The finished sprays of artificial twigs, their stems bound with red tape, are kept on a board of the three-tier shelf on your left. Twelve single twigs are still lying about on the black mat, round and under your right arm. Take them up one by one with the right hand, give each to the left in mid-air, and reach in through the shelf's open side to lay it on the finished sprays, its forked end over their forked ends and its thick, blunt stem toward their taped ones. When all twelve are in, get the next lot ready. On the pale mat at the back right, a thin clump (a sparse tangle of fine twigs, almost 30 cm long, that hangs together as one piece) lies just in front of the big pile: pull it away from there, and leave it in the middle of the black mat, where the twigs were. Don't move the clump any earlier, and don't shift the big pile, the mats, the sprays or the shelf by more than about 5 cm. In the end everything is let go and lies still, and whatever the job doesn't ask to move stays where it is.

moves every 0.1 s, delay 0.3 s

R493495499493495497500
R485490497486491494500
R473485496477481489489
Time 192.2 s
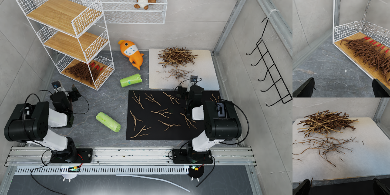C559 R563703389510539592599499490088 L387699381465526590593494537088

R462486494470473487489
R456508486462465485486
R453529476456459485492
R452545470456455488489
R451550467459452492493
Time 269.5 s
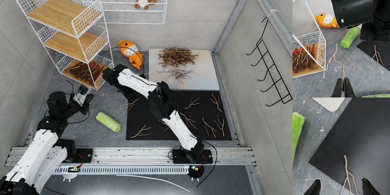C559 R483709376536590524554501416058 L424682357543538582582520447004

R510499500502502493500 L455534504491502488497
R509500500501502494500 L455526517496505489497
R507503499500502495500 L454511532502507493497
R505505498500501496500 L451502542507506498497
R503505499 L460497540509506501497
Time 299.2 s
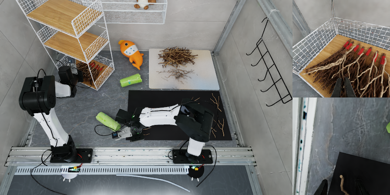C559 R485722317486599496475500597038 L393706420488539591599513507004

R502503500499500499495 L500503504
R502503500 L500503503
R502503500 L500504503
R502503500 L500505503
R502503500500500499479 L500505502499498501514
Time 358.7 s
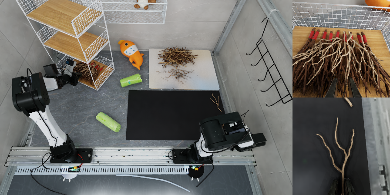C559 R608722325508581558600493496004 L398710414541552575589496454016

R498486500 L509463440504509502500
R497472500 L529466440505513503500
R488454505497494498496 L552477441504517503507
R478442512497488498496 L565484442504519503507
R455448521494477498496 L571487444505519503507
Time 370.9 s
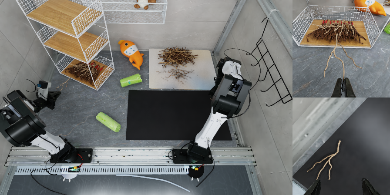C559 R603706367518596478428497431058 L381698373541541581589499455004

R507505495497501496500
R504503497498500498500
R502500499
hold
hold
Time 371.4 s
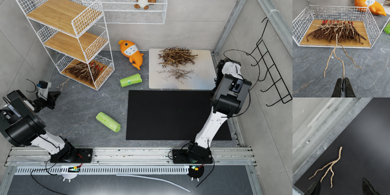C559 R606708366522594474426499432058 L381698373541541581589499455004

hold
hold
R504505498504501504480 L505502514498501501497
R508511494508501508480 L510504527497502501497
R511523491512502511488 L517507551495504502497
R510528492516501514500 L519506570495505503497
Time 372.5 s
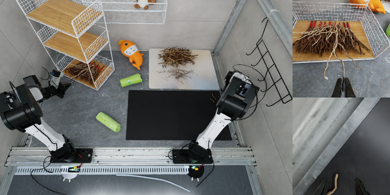C559 R612720358509598480422494438038 L392703397551549571583494444004

R496502509505497502500 L501501518498497502497
R495501507504497502500 L500500506498497501497
R495501507504498502500 L500499505
R495501507504498502500 L501498505
R495501507504498502500 L502497505
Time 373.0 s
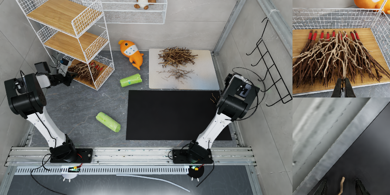C559 R612722360510598484423498437038 L394705410550552569583494444004

R495501507504498502500 L502497505
R496501506504498502500 L501498504
R496501506503499501500 L500498502
R497501504 L499499501
R497501502
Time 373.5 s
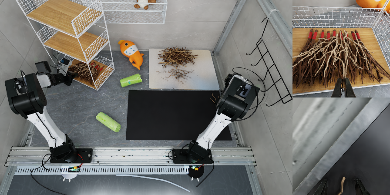C559 R612722361510599486423499436038 L395705411549553569583494445004

R498501501
R498501500
R498501500
R498501499
R498501499
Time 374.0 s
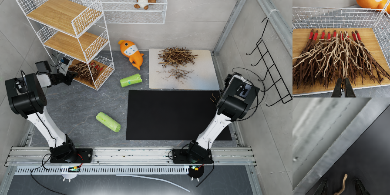C559 R612722361509599488424500435038 L395705411549553569583494445004

R498500499
R499500498
R499500498
R499501498
R499501498
R499500498499500501492 L504502505502501499497
R499500498499500501492 L507504511503501499497
R500500497499500501475 L509507512503501498497
R500500496498500500479 L509509511
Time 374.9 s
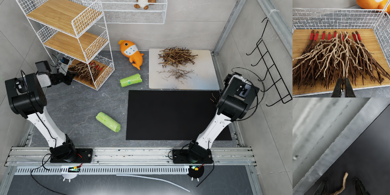C559 R611722362509599489424500435035 L395705412549553570584495445004

R500500496498500500479 L506508509
R501500495498500500489 L503508507
R501500496498500500492 L502506505
R501500496498500500492 L502504503
R500486496498500500492 L502501502501500500514
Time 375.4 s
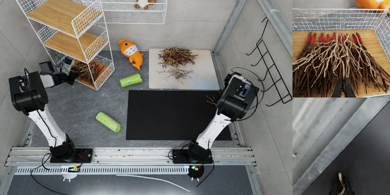C559 R611722363508599490424500435008 L397708415550551570583496444004

R499472496498499500492 L502501501500500499513
R489453500500493500492 L502502500500500499510
R481438506504488500492 L502502500
R460437509508477501492 L495497489
R443445509510469502492 L488491478
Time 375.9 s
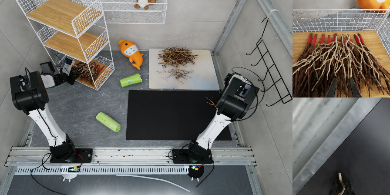C559 R609720360505599484425493435008 L397708416550550571583496445016

R428462507510463504492 L484482460499502500500
R420477505509459506492 L482468447501503501500
R419484507509458505492 L500460442504508503500
R420484510512457505492 L520462441505513503500
R420482512514458504492 L546472441505518503507
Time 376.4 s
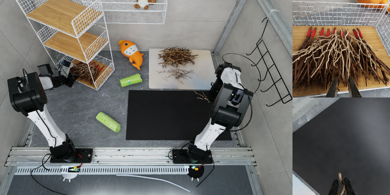C559 R585703362505600493456496410008 L393707408549551570584495446016

R421481514516458503492 L562480440505521503507
R420481517517459503492 L571483441506521503508
R419482517517459502492 L572483443507521503500
R419482518518459502492 L568483445508519502506
R417480520519459502492 L566486447508517502500
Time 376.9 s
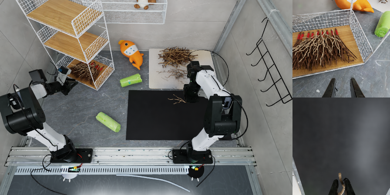C559 R551700361501600501515501401008 L407696386558550565573504432024

R416477525521459501492 L565489447508516501505
R415478527522460500492 L564491448508514501500
R416479526522460499492 L559493453508511501505
R417478526522461499492 L555494456508508501500
R428478525520467499492 L543495467506504501500
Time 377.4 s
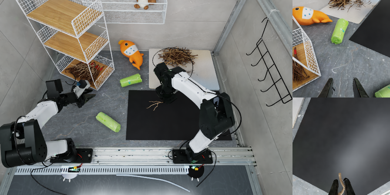C559 R514697361496599513571512430008 L439691362574544551549516414032

R439478524519472500492 L532496477505500500500
R463481522515483501492 L514497493503496500500
R480483520512491502492 L502499502502494500500
R489484518510497504492 L495499507502493500500
R491484517509499504492 L495499506502495500500
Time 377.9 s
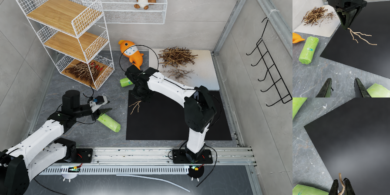C559 R492695363493597522592515464008 L457690347580542543537523410034

R490484517509500505492 L495499504502496500500
R490484517509500505492 L496498503502497500500
R491485515508500505492 L497498501
R493489511505500504492 L498499501
R496493506503500503492
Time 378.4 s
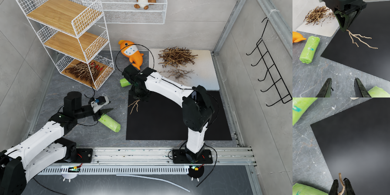C559 R491694365493596526593516467008 L456690349578542546540523411034

R498495502
R500498500
R501498499
R501498498
R501498498
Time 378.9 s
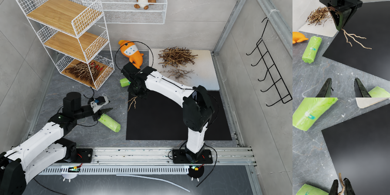C559 R489692368490595530593520468008 L456689349578541548541524412034

R501498498
R502498499
R501499498
R501500498
R501502498
R501502499
R501502499
R501502499 L511501499501494501488
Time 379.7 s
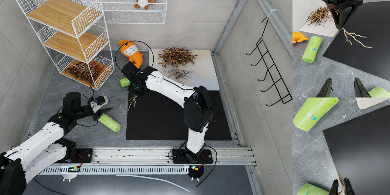C559 R489691368489594531592521468008 L456689349578541548541524412034

R501502499 L522501499503489501488
R501502499 L536501502505483501492
R501502499 L538497513508475499500
R501502499 L529492526508475498500
R501502499 L519490534507478496500
L511480537508482494500
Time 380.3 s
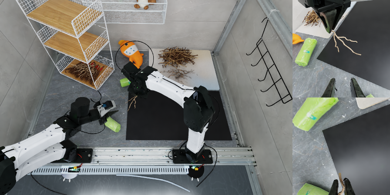C559 R489691367489595531593521468008 L468692344574542552543528414023

L518468533509489491500
L516471522508494492500
L512477512505497494500
L507482506504499495500
L507484504503499496500
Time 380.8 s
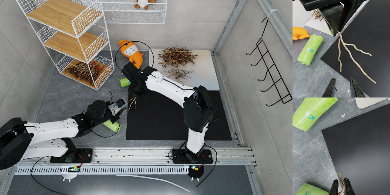C559 R489691367489595530593520468008 L473695354563542565557531424023

L507485504503500497500
L507485504503500497500
L506487503503500497500
L503493501
L501498500
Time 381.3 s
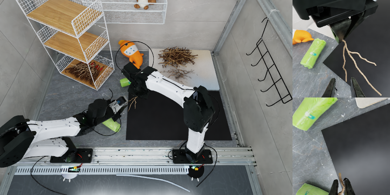C559 R489692367489595530593520468008 L474692355563540566559531425023

hold
hold
hold
hold
L503503498
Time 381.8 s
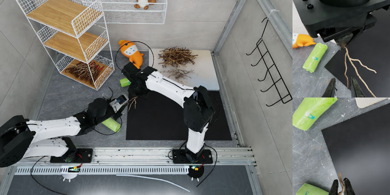C559 R489692367489595530593520468008 L475690355564537567559531426023

L505504497
L504504498
L501503500
L499502501
L499502501
L500502500499500501478
L499503500499500501478
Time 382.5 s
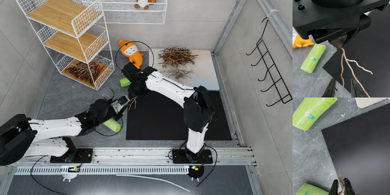C559 R489692367489595530593520468008 L476691354564537567559531426023

L499502500499500501492
L500502500
L500502499
L500502500
L500502499
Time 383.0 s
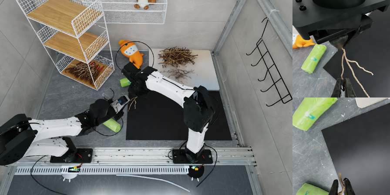C559 R489692367489595530592521468008 L476691355564537567559531426005

L500503499
R499500500500500500520 L499503499
R499500500500500500520 L499503500
R499500500500500500516 L499502500
hold
L501498500
L501497500
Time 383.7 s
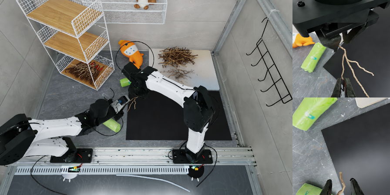C559 R489692367489595530593521468026 L476692354563539567559531426004

R505488505500501500500 L501497500
R510476509500503500500 L501497500
R520475522499510502509 L489498496501499499497
R529481533498516504509 L475498492500498498497
R541500545494526506516 L451501496499494498497
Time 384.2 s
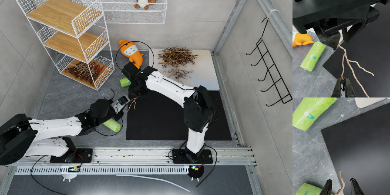C559 R490690368490595530592520467026 L476692354563539567559531426004

R546515553492533507512 L431509502496491499497
R545526559491537508518 L420517505493488500497
R543531561491539509512 L420524501490489501497
R542529561492540510518 L425528491488491500497
R542526562493541511512 L431531484487492499497
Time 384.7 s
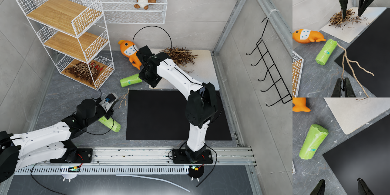C559 R509687390494595530572525435054 L452686358554532578573527438004

R543525561494541511518 L440533479486494498497
R543527559493541510512 L448533478485495496497
R536527547493536509513 L451534488484499493497
R529525535493531507507 L451528498487502491497
R516521513492520505500 L451518514491507490497
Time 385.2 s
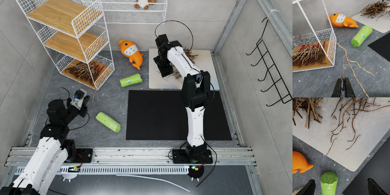C559 R528695418497595530527529408081 L418690358533536587588520458004

R505515501493512503500 L451504527499512492497
R499513493493506502500 L450493539506515496497
R498512494495503501500 L449490544509516499497
R497512497496502501500 L461489538509515500497
R497513497496502501500 L473494529506513498497
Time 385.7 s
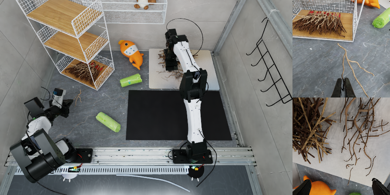C559 R535697425499596527506527404086 L395701365538549579591496459004

R497512498496501501500 L493499511503509497497
R498510498 L504501499501506496497
R498504499 L510502492500504495497
L509502492499503495497
R499498500 L507502493499503496497
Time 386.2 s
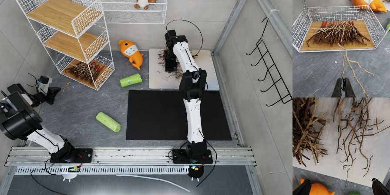C559 R535701424498597523504523403086 L380698379545544578586503449004

R500498500 L507502494499502496497
R499498500 L505502495499502496497
R500498500 L504501497500501497497
R500498500 L502502497
R500498500 L501502499
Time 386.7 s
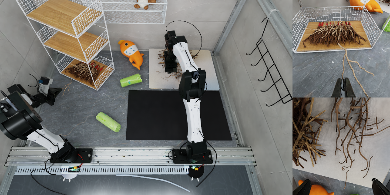C559 R535701424498597523504523403086 L382698378548543577585501447004

L501503499
L501503499
L501502499
L501502499
hold
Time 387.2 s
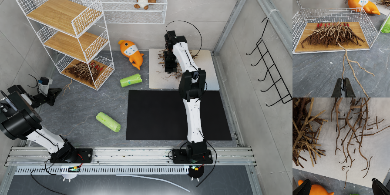C559 R534701424498597523504523403086 L382698377549542577584500446004

hold
hold
hold
L505501512499502501497
L511503523499503502497
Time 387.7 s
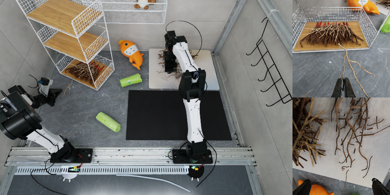C559 R534701424498597523504523403086 L383698377549542576584499446004

L520505543498506502497
L525504560499507504497
L524502572500507506497
L524502575500505507497
L520504571500504506497
L519506565500503505497
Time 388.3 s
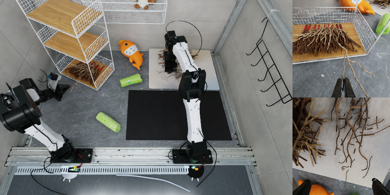C559 R534701424498597523504523403086 L394702391559543568577496436004

L511509549500500504497
L507510535500498504497
L502509524501497504497
L500507522502497504497
L498505518502497504497
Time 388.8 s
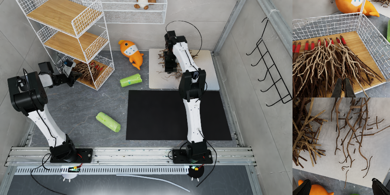C559 R534701424498597523504523403086 L403706411563546562571497430004

L497504514501497504497
L497503510500497503514
L497502509500497503513
L498502509500497503510
L498500509501498503500
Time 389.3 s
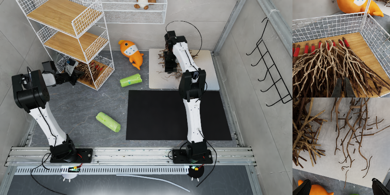C559 R534701424498597523504523403086 L404708414563545563572498430006

L498498508501498503500
L499498506
L499498503
L500499501
L490493490
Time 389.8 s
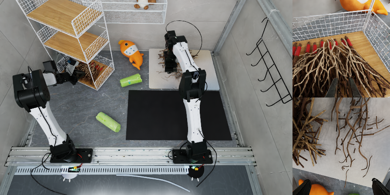C559 R534701424498597523504523403086 L403709416560547564573499432016

L481488480
L469480460500496499506
L459471443501491499506
L465468439502488498506
L475471447504487497500
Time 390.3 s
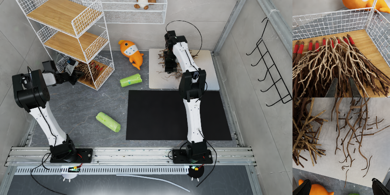C559 R534701424498597523504523403086 L396708411556549567577499436019

L491483466503493497500
L500491482502498497500
L502493493502501497500
L504493495502501498500
L504493495502501498500
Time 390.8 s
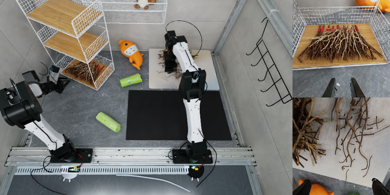C559 R534701424498597523504523403086 L386701397546548575585500447023

L504494494502501498500
L504494495502502498500
L502494496
L500495498
L499498498
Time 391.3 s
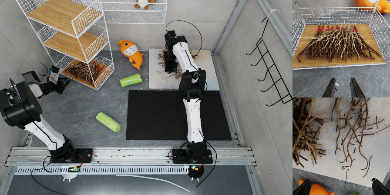C559 R534701424498597523504523403086 L388701396548546575584499446023

hold
L500502499
L500502499
L500502499
L500502499
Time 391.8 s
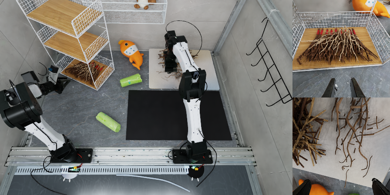C559 R534701424498597523504523403086 L387699396548545575584499446023

L500502499
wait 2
R511502500499499499500
R523503501497499499500
R543505501494497498500
R560506501492496498500
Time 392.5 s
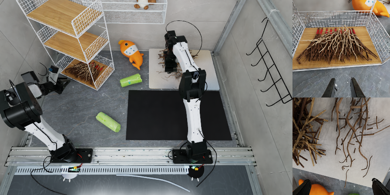C559 R535701424498597523505523403086 L388699395549545575584499446023

R563517500489496497500
R557532494486495497500
R533546488485494498500
R516552484486494499500
R503550489491496501500
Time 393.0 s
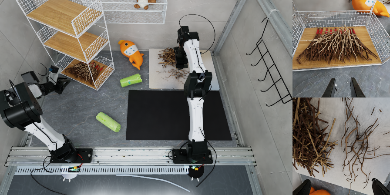C559 R555697428501597524506524403086 L387699395549545575584499446023

R500535501
R500519512506499501500
R501514515508500501500
R501508512507500501483
R501505508504500501483
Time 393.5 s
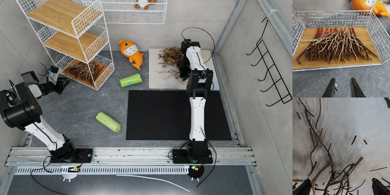C559 R559718421501600506511506401086 L387699395549545575584499446023

R501502507503500501490
R502500504
R501500502
hold
R501500500500501501460
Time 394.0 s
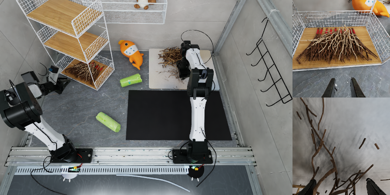C559 R559720423501599511512511401070 L388699395549545575584499446023

R501501500500501501460
R500501499499501500460
R500501499499501500460
R501500499499501500460
R501500499499501500460
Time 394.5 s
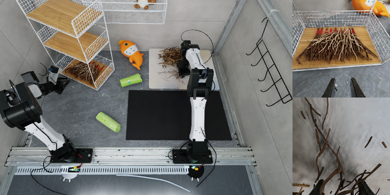C559 R558720424500599513512513402047 L388699395549545575584499446023

hold
hold
R501492497
R501484492
R501481484
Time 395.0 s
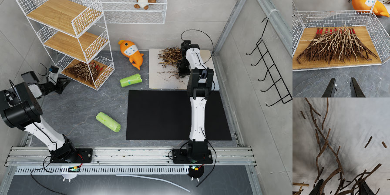C559 R558720424500599512512512401047 L388699395549545575584499446023

R501476478
R501479482
R500484494504500500490
R500493502503500500490
hold
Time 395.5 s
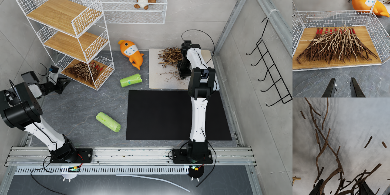C559 R558715417500600509512509401047 L388699395549545575584499446023

hold
hold
R498501488
R496501475
R492499455
R489491449504501500490
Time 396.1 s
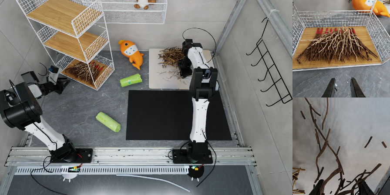C559 R558715415500600510512510401047 L387699395548545575584499446023

R486488445507500500490
R483489445508500500490
R483494445507500500490
R484497444505501500490
R485499443504501499490
